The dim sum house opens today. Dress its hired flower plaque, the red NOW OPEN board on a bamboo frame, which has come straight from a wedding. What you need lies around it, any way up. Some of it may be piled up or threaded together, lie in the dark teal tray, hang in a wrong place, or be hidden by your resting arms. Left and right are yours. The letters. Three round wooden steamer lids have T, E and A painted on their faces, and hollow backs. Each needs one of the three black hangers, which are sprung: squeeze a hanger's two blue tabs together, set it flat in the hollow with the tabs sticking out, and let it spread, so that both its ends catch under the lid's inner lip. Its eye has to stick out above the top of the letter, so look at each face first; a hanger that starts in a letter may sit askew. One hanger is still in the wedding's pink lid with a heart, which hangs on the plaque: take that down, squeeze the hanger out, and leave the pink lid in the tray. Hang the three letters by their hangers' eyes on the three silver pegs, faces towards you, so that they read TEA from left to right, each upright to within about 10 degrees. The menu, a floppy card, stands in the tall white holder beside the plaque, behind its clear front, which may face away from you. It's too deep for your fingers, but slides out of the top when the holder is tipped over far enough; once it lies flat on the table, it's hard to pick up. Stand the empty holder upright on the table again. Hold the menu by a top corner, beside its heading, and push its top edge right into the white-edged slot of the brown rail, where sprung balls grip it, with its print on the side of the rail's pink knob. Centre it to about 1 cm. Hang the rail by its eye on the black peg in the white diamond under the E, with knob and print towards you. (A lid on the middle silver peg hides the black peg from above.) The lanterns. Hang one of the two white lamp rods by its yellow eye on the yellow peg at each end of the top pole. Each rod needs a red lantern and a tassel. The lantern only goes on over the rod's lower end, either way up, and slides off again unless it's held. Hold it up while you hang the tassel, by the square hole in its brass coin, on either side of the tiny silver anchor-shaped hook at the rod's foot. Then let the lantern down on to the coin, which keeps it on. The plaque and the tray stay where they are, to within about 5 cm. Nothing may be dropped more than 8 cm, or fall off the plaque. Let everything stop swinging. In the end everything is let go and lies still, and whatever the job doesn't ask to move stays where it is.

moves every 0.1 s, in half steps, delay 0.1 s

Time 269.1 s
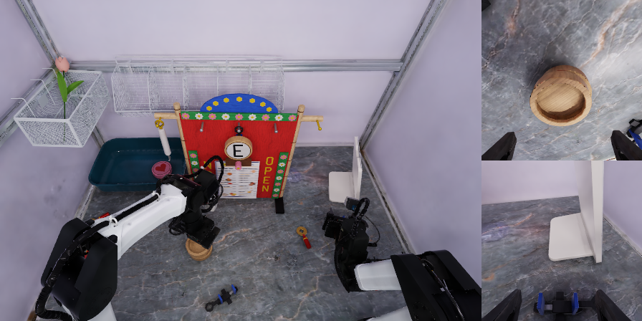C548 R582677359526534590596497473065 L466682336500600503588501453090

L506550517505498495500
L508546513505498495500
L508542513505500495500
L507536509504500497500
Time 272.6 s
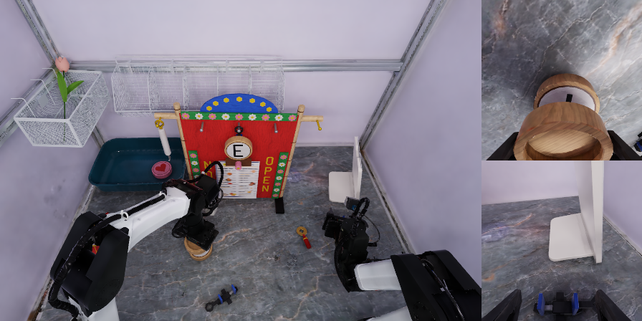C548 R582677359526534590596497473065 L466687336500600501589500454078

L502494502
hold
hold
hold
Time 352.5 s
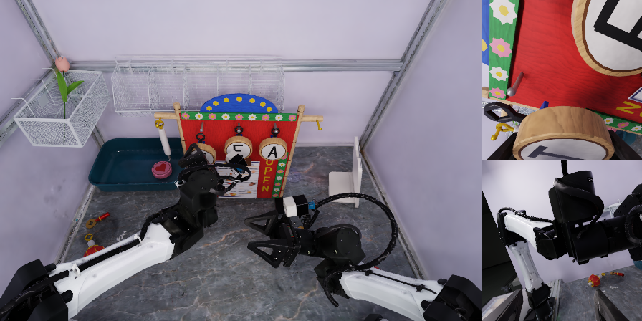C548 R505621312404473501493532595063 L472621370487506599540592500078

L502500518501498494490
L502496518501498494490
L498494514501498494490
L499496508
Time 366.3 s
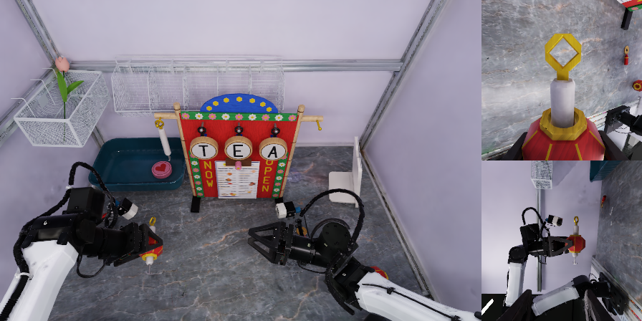C548 R506640322403503524503600500046 L448655317555579525580441512060

R493482493 L623428496516528451490
R493482493503496504500 L625428497515528449490
R493482493503496504500 L627428497515528449490
R493482491503494504500 L628432493511528448490
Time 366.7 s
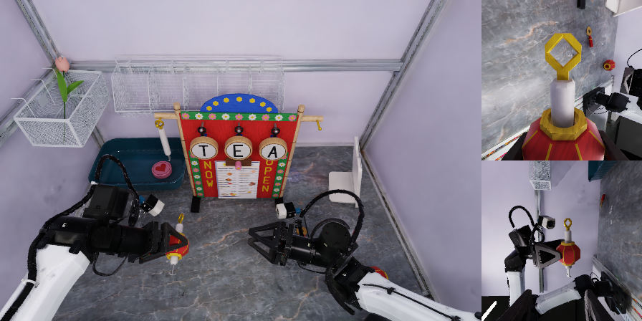C548 R506640322403503524503600498046 L466648315573566519567426496060

R493482493503496504500 L627438487507530449490
R494484497 L617450484500526452490
R496486497 L607458484494524456490
R498492498 L581474487489518467490
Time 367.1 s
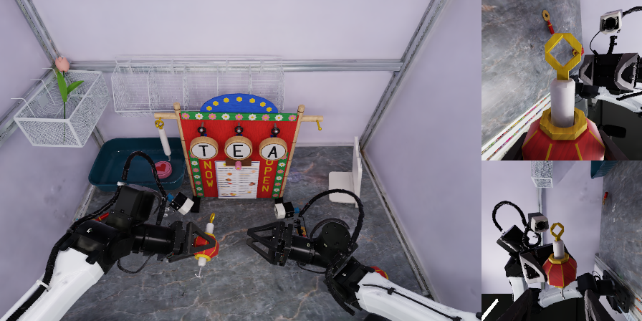C548 R506638321403502523501600499046 L485642311586550507550414488060

L557486488489514477490
L531492494490508485490
L517496494493506491490
L511496494497504492490
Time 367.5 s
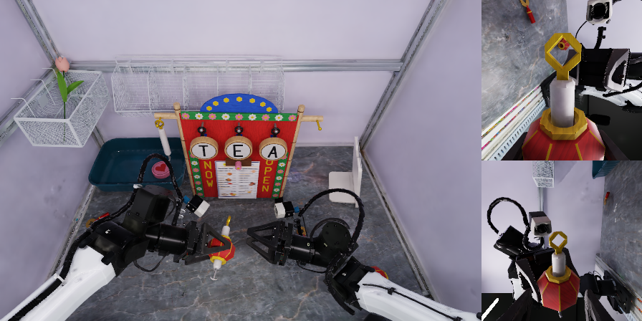C548 R505638321403501523501600499046 L490641310589545502545411492060

L509496495499506494490
L508496497501506494490
L508496497503506494490
L508496497503506494490
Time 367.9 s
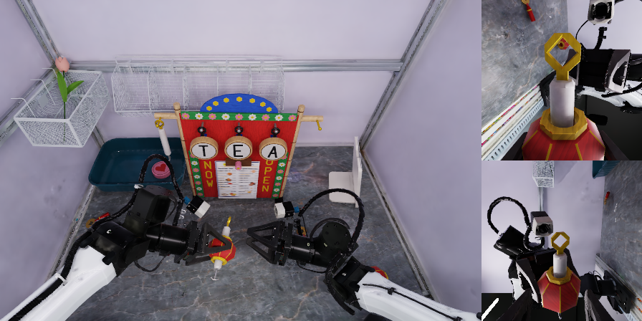C548 R505638321403501522501600499046 L491642309589545501545411494060

L508496497503506494490
L506496497501506494490
L506498497501504496490
hold
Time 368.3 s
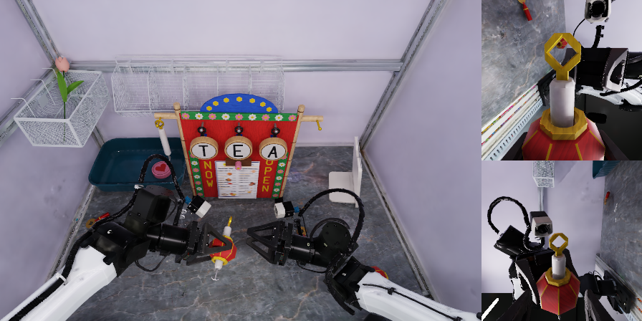C548 R505638321403501522501600499046 L491641309590543500543410493060

hold
hold
hold
hold
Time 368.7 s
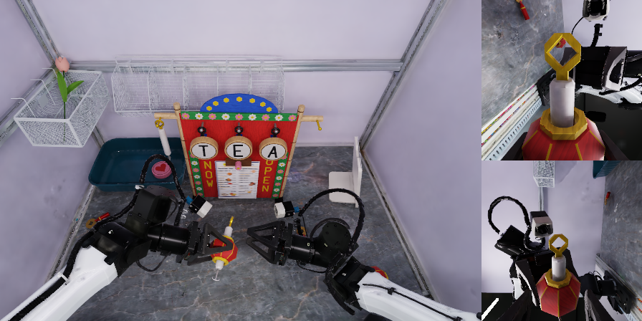C548 R505638321403501522501600499046 L492641309591542499542410492060

hold
R490484503507500509500
R481466507515500518500
R471474508513498520500
R465488511507500519500
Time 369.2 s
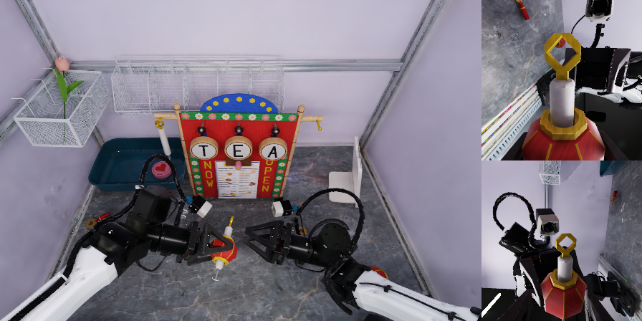C548 R503635321402495520496600503046 L492641309591542499542410492060

R467500512502502512500
R471502512499502508500
R482498515499504506500
R482502515496504503500
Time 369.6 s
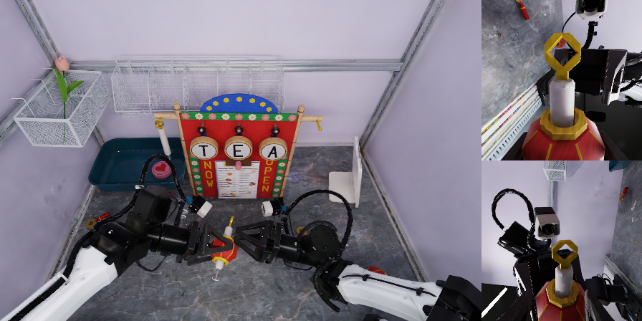C548 R497636321402491518491600504046 L492641309591542499542410492060

R484508512496504499500
R482512513496504497500
R487516512496504497500
R485518512496504497500
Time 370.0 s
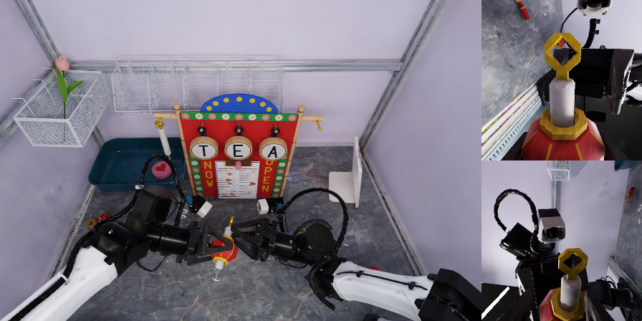C548 R495635322402490518490599504046 L492641309591542499542410492060

R485518510496504497500
R483514508
R489512508497502496500
R495512507
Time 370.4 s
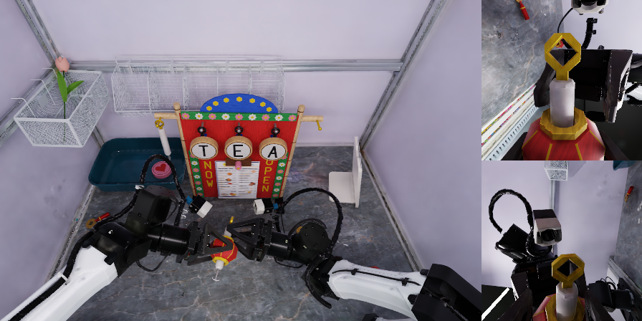C548 R493635322402490518490600503046 L492641309591542499542410492060

R499514508
R499516508
R499516508496502497461
R499516508496502497461
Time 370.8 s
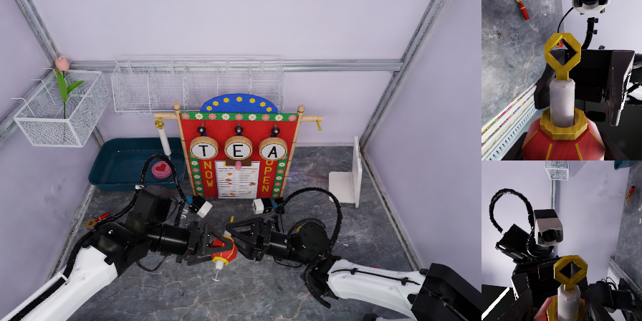C548 R492637323402492519492600501027 L492641309591542499542409492060

R501506504500502500480
R500502498500498500490 L501502504
R500502498500498500490
R500502498500498500490
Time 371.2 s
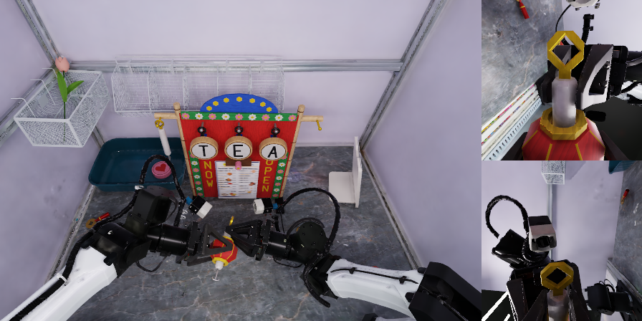C548 R493637323402492520492600501017 L492641309591542499542410492060

hold
hold
hold
hold
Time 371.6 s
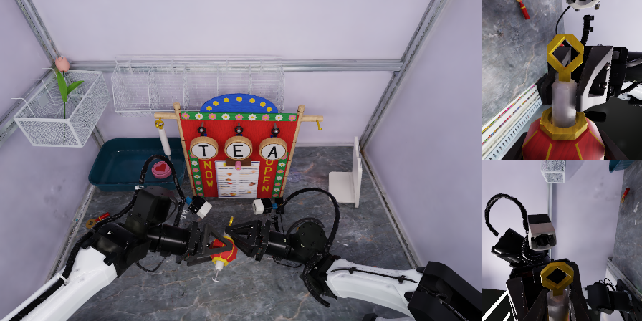C548 R492637323402492519492600501017 L492641309591542499542410492060

R501502506
R503500510500498500490
R504500516
R505498522
R506496527
R506496527
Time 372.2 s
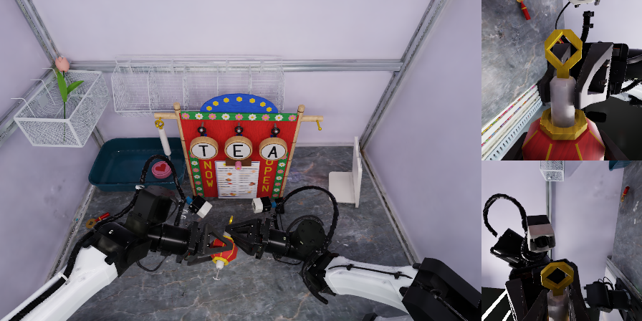C548 R493638325402492518492600501017 L492641309590543500543410492060

R506496527
R505498525
R508498527
R508498527
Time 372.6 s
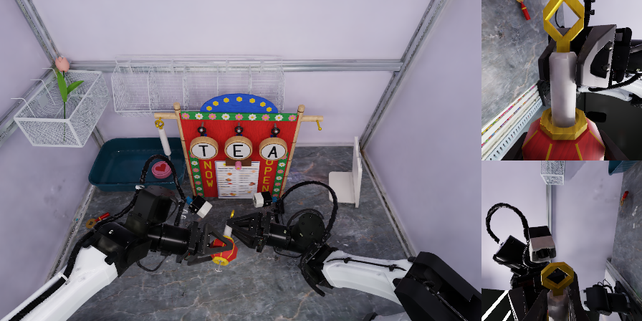C548 R493637329402492518492600501017 L492641309590543500542410492060

R508498527
R506498527
R508498529 L496498488
R509498533 L493500479
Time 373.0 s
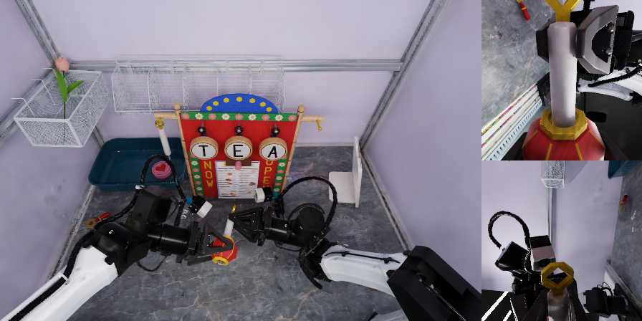C548 R494637333402492518492600501017 L492641309590543500542410492060

R509498537 L489500465
R509500537500504500490 L486502457498498502490
R506500527 L489502467
R504502514 L490506471494496503490
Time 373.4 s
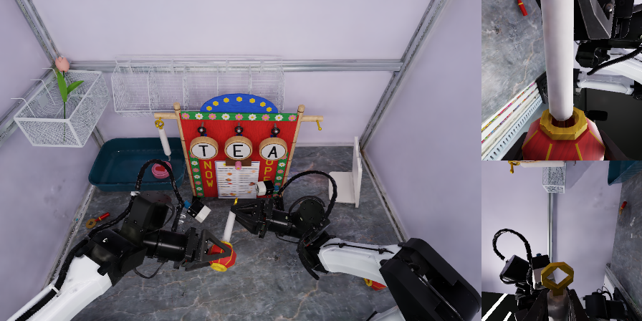C548 R495637338402491519492600502017 L491640304591542500541410489060

R503500508 L491510475492496503490
R503502508 L490510473492498503490
R503502508 L491506479494498503490
R503502508 L491506481494498503490
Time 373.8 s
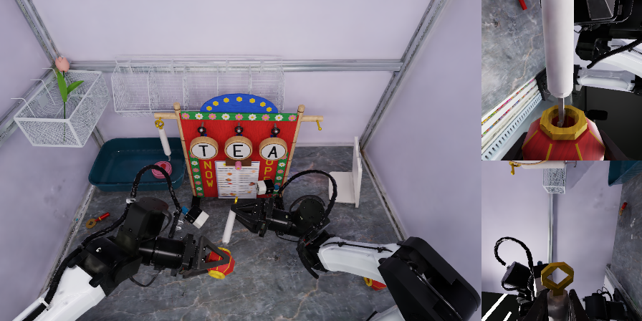C548 R495637339402491518491600502017 L490640301591542499541410490060

R503502508 L493508479494498503490
R501502506 L493508477494498503490
R501502504 L493506477
R500504502 L492506485494496503490
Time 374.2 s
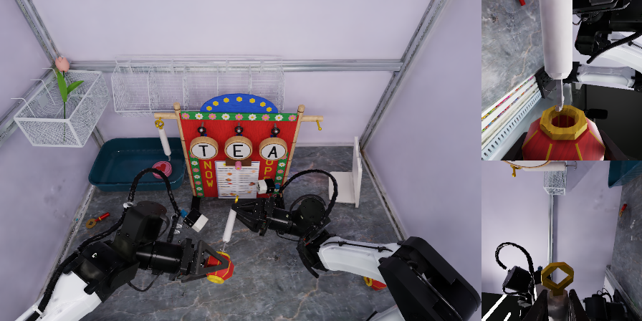C548 R496637339402491519491600502017 L490640298591542499541409489060

L495508491494496503490
L495508495494496503490
L496510497494498503490
L496508497
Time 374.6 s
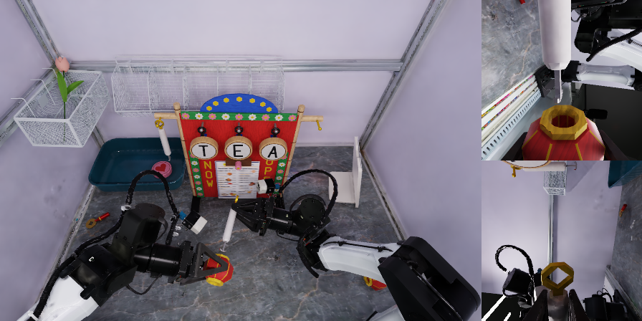C548 R496637339402491519491600502017 L489640298591542499541409490060

L496508497
L496508497
L497504496
L498502498
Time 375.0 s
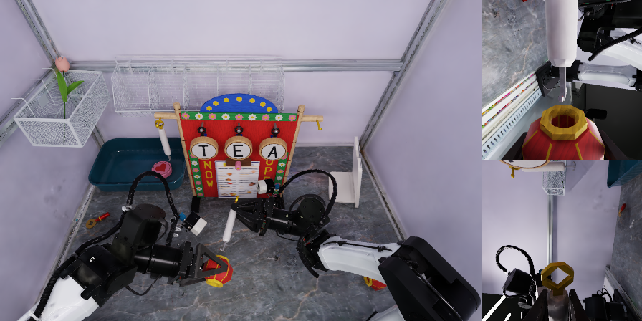C548 R496637339402491519492600502017 L489641297590543498542410492060

hold
hold
hold
R514502516503516496490
R527504535507532493490
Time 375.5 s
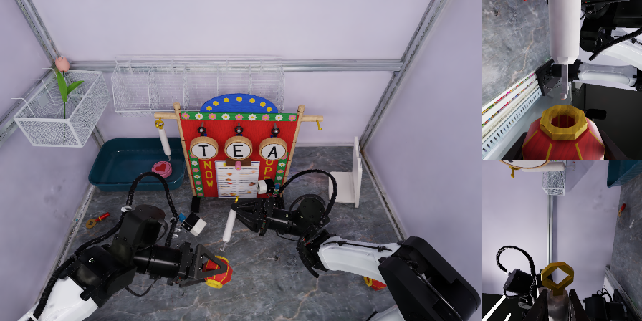C548 R496637339402492519492600501017 L489641297590543499542410492060

R555496547522556483490
R580482552537572477490
R597474547550580467490
R601474549553582459490
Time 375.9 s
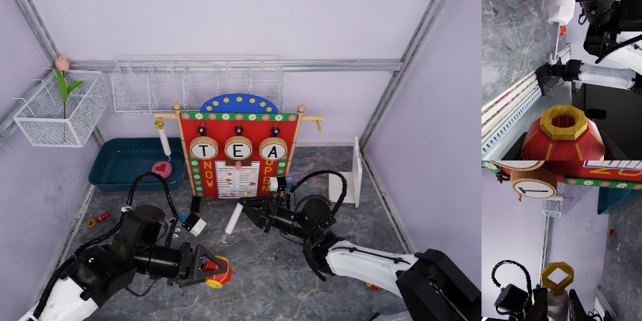C548 R504634345411494544502599516017 L489641297590543499542410492060

R603484549550584449490
R605490546547584441490
R606490540542582434490
R606488536537580430490
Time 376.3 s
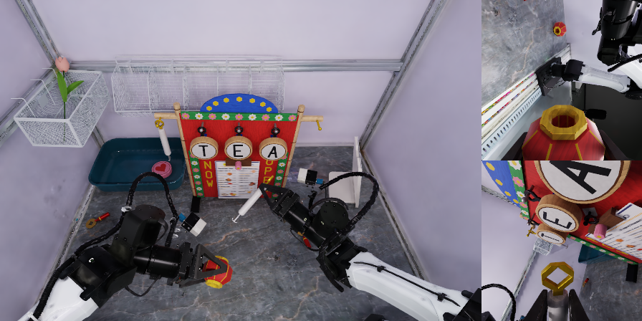C548 R519626350434496575533588534017 L489641297590543499542410492060

R601482531532578425490
R599468529530576423490
R599454527528574422490
R600448525524574422490
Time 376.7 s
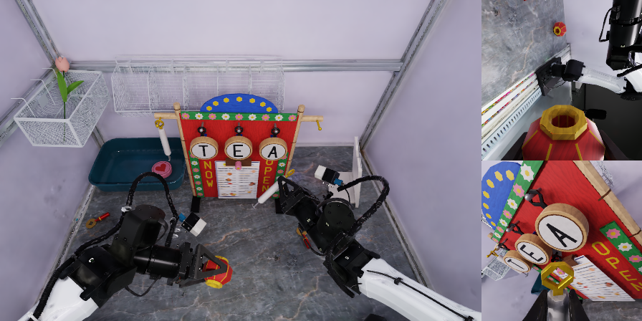C548 R529624353459502591567569529017 L489641297590543499542410492060

R600448521515572419490
R597450517509570418490
R589448518503566419490
R579452518497562420490
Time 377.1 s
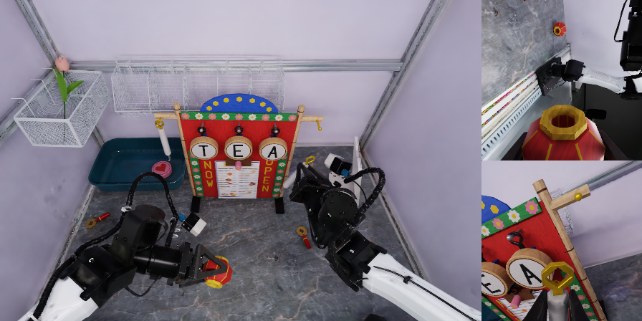C548 R542614358496501600595532503017 L489641297590543499542410492060

R557462537495546432490
R541468553494532444490
R526482555495518462490
R517490548497512476490
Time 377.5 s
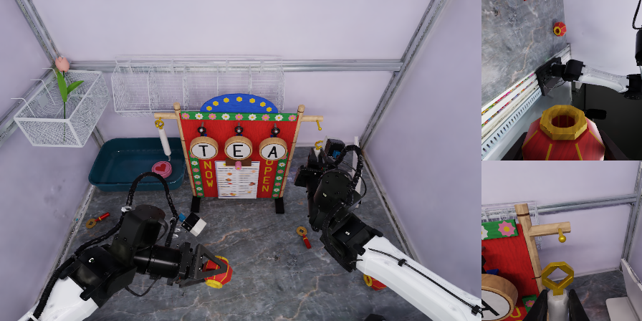C548 R547610366515501599599504485017 L489641297590543499542410492060

R507492523500504488490
R501488508
R502482500
R500480498
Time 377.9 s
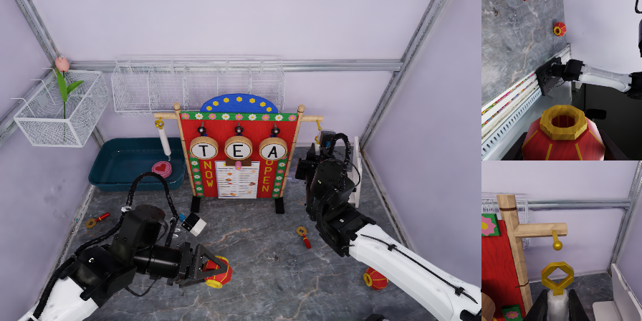C548 R548611370518503598598497482017 L489641297590543499542410492060

R500480498506500503490
R500480498506500503490
R500482498
R500486498
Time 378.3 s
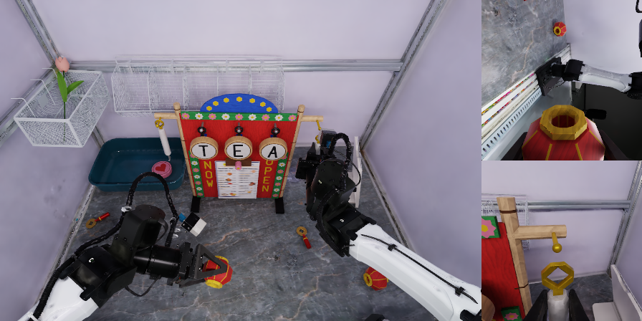C548 R548610370518502598598498482017 L489641297590543499542410492060

R500490498
R500494498
R500496498
hold
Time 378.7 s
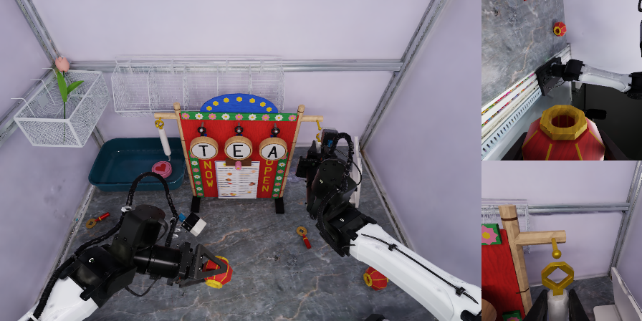C548 R548609370518500598598499482017 L489641297590543499542410492060

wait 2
R499500504498496500490
R495502511496492499490
R493502511496492499490
R498508514496492499490
R498514516494494499490
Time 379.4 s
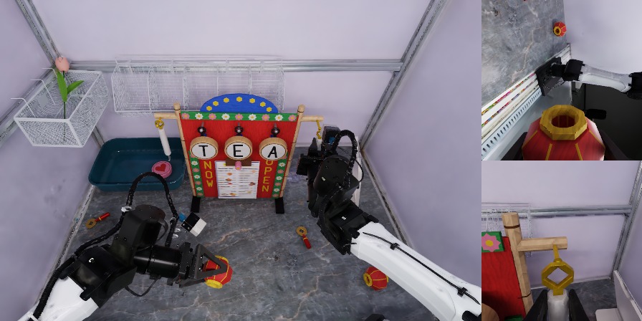C548 R548607371516499599599500484017 L489641297590543499542410492060

R498516516494496499490
R498516518494498499490
R499520520494498499490
R500522518494500499490
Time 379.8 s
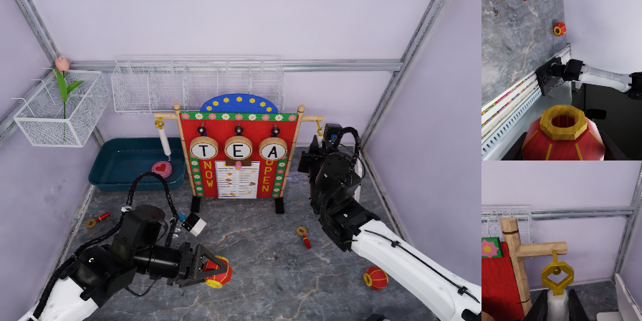C548 R548606372515499599599500485017 L489641297590543499542410492060

R498520512494500499490
R495518509
R497514506
R497516506
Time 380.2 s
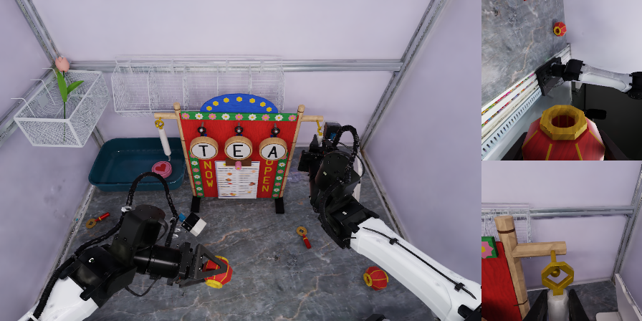C548 R549607373516500599599499484017 L489641297590543499542410492060

R497518506
R497516506
R497512504
R498508502
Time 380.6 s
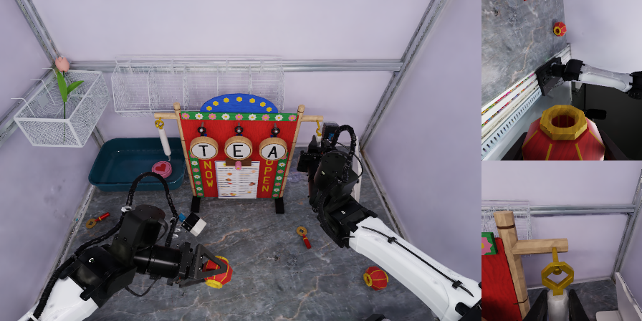C548 R548608374515502599599498485017 L489641297590543499542410492060

hold
hold
hold
R503498506
